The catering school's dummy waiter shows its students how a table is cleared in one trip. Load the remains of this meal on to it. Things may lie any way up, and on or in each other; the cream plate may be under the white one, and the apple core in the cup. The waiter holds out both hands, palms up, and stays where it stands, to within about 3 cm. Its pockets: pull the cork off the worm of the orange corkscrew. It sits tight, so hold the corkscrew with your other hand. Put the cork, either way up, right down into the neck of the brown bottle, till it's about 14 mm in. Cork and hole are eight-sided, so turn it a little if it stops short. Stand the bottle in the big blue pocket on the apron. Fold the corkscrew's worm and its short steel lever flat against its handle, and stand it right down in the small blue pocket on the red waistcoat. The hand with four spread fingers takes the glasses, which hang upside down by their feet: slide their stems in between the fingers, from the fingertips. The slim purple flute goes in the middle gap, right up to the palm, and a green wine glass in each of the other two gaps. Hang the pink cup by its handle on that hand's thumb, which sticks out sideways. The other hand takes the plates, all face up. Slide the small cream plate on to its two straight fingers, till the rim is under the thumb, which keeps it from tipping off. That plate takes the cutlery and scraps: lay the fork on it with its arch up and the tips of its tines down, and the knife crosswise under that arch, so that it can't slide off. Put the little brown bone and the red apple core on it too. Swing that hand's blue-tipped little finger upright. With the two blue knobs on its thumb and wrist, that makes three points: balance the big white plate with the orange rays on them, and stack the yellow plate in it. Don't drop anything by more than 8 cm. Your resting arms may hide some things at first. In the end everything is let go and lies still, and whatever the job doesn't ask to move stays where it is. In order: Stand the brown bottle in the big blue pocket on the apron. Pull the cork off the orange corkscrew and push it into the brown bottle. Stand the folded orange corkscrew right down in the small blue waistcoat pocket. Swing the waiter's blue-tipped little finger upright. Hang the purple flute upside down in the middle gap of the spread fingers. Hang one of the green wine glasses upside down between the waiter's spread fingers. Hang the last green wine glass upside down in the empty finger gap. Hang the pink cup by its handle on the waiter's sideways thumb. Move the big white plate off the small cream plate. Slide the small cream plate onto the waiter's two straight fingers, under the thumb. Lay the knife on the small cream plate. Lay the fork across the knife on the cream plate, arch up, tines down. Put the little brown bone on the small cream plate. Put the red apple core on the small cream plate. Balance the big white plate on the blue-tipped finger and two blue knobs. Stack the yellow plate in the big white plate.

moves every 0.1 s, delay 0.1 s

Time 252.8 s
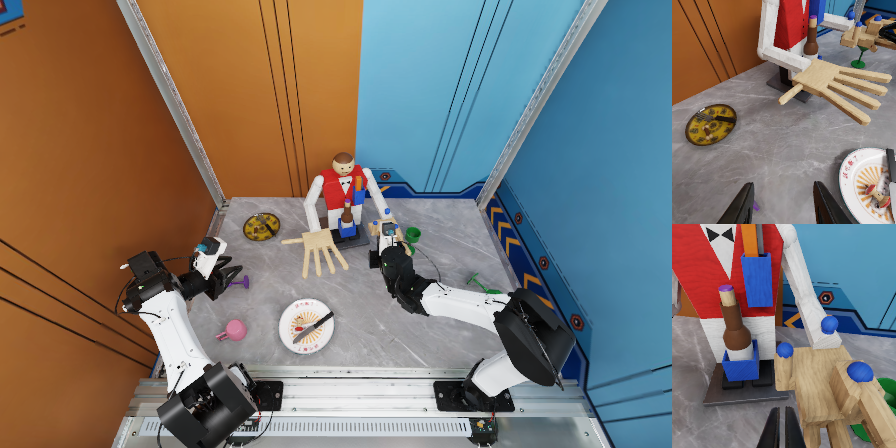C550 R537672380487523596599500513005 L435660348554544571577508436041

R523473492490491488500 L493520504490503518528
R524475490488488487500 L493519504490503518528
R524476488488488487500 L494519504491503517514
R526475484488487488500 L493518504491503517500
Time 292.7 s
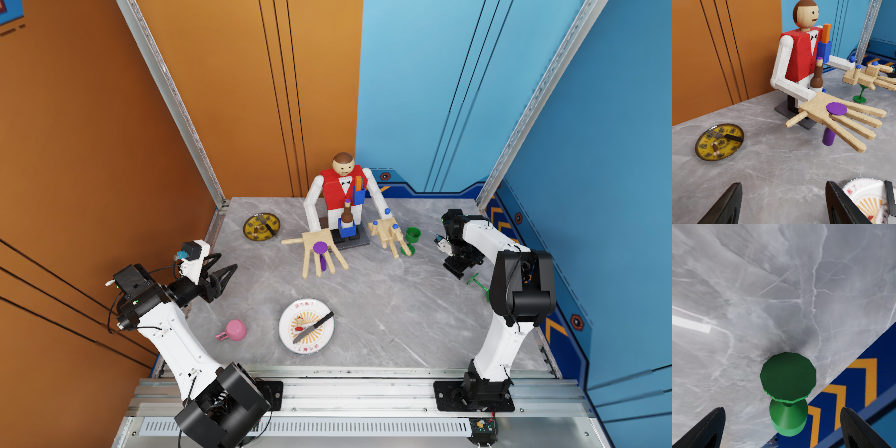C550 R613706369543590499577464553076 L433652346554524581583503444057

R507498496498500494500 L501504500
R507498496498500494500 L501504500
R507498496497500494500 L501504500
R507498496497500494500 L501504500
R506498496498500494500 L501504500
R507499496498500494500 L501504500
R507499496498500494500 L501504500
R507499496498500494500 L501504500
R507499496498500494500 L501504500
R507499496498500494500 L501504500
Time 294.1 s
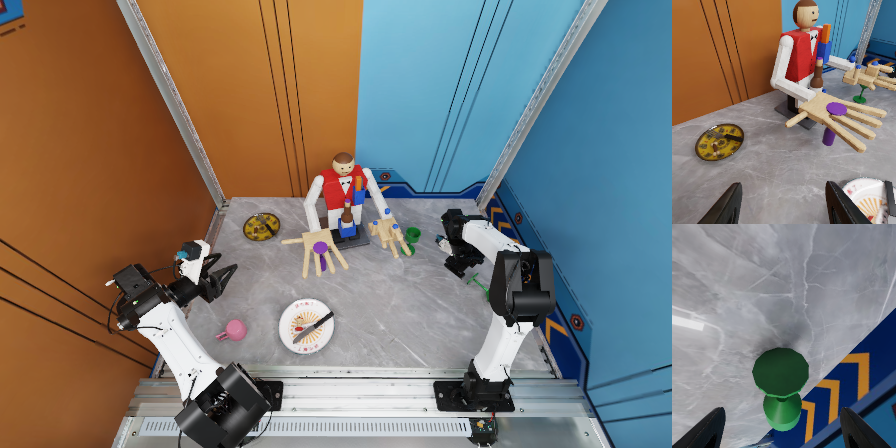C550 R615705369547588499575461553076 L433652346554524581583503444057

R501502496 L501504500
R501503497 L501503500
R501503497 L500502501
R501502497
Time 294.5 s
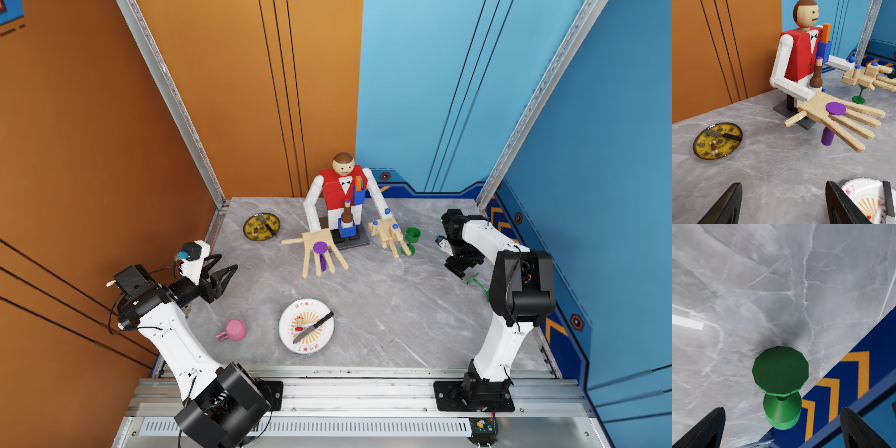C550 R615705369547588499575461553076 L433652346554524581583501444057

R501502497
R501502497
R501502497
R505512497497500498500
R509520497496500498500
R509521498497500498500
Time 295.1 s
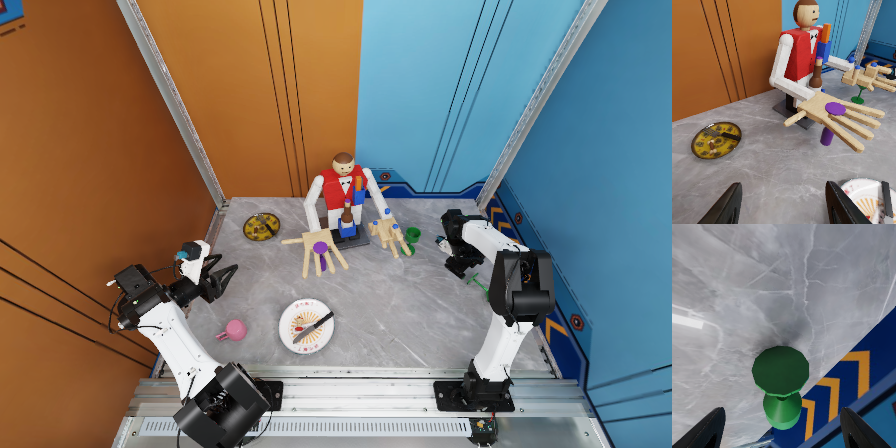C550 R615706369548588498575461553076 L433653346555524580583500444057

R509521498
R511517499
R512515500
R509512500
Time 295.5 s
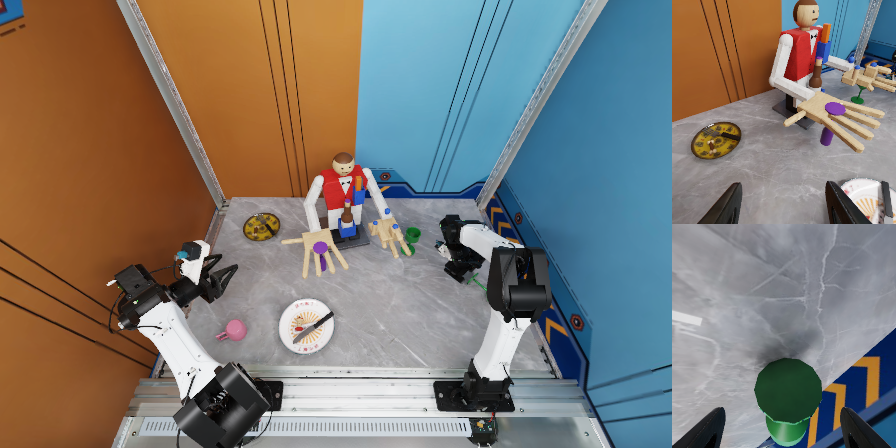C550 R617711368549587496575461554076 L433653346555524580583500444057

R507511500
R507511500
R508512499
R509513498
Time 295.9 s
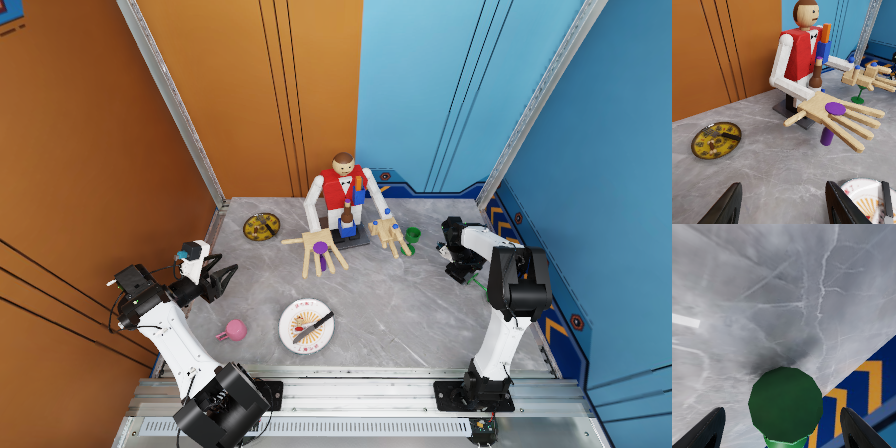C550 R618714369549587496574460554076 L433653346555524580583500444057

R508513498
R506510499
R505507499
R504505499
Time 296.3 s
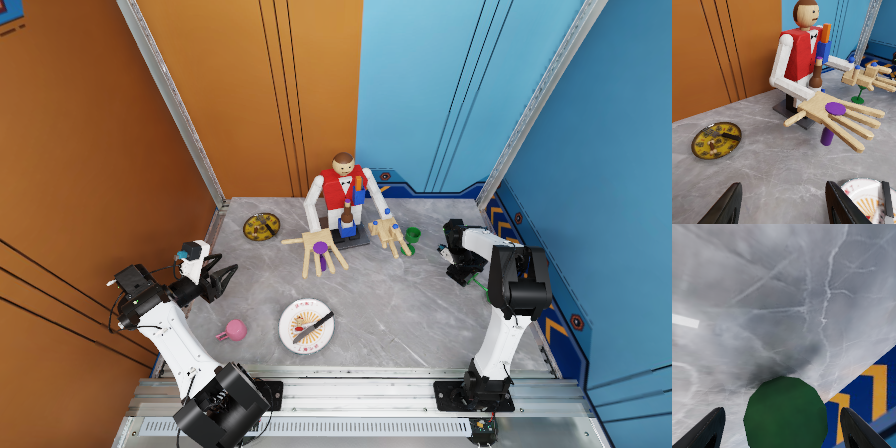C550 R620716368549587496574460554076 L433653346555524580583501444057

R504505498
R504505497
R503505497
R503504496
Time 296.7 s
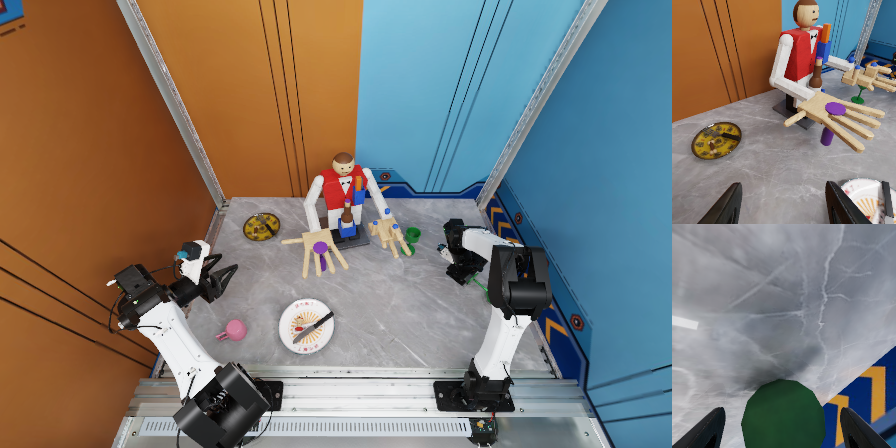C550 R620716369549587497574460554076 L433653346555524580583501444057

R503504496
R503504496
R503504497
R503504497
R503504497
R503504497
R503504497
R503504497
R503503497
R502502498
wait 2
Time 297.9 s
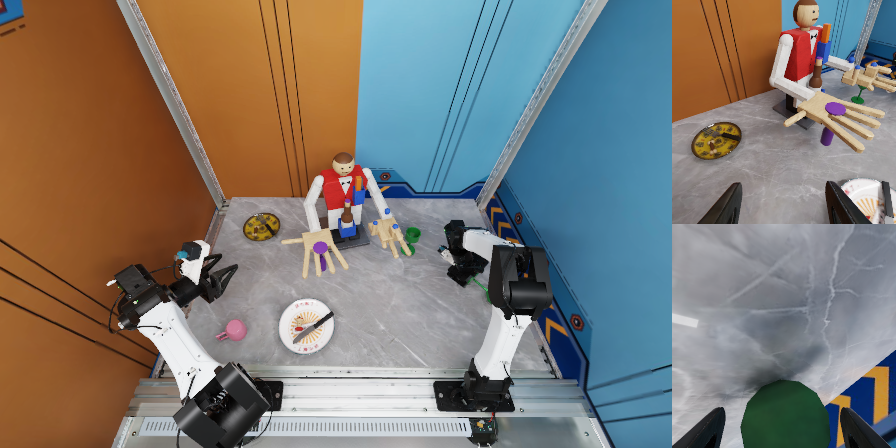C550 R621717368549587496574461554076 L433653346555524580583500444057

hold
R500501500500500500460
R500501500500500500460
R500500500500500500460
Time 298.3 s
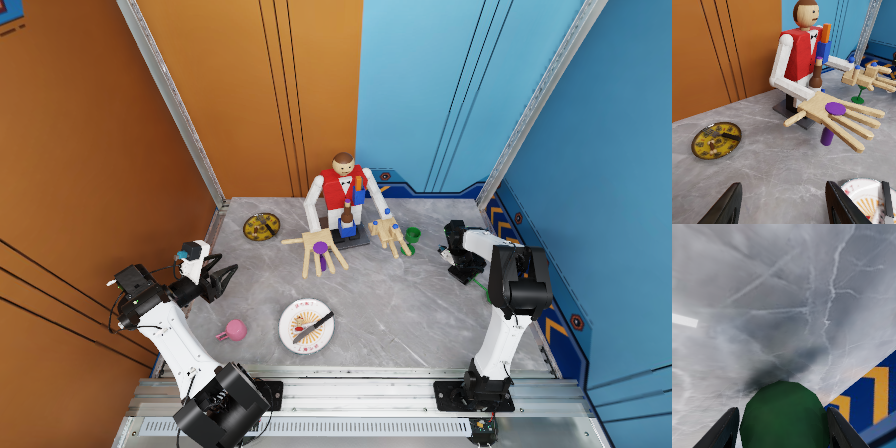C550 R621717368549587496574461554056 L433653346555524580583500444057

R500501500500500500460
R500501500500500500460
R500501500500500500460
hold
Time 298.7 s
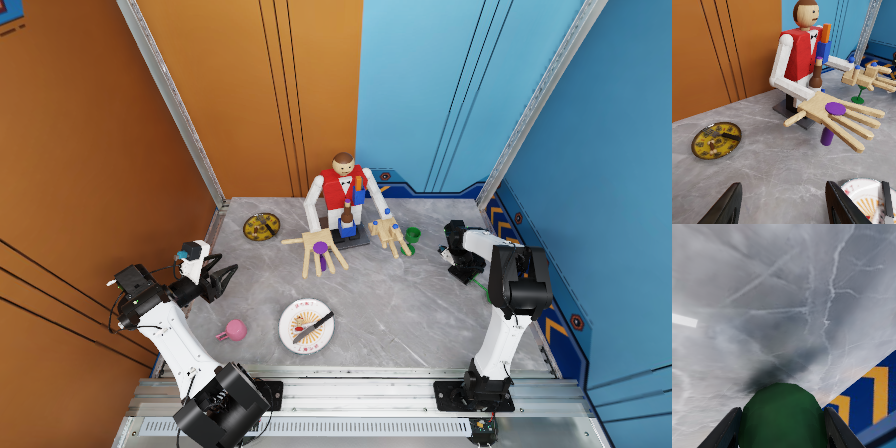C550 R621717368549587496574460555054 L433653346555524580583500444057

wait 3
R500488500
R500475500
R489461496503499504490
R479447496508498508490
R463441493515496513490
R452441491519494516490
